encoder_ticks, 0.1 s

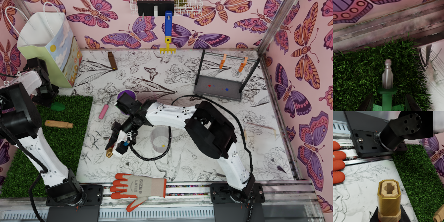R joints 57 126 89 -26 -56 -99, 152 174 100, -56 68 -48, 38 72 58, 20. L joints 19 121 85 -41 -18 -51, 400 499 37, 12 35 -93, 96 -28 1, 39. Camera -93 -21 849, 47 -2 -88, -2 -100 2
2695,3477,3060,1750,1408,917,20,2265,3421,3013,1583,1847,1463,39

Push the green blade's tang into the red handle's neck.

2695,3477,3060,1750,1408,917,0,2269,3432,3000,1593,1862,1477,39
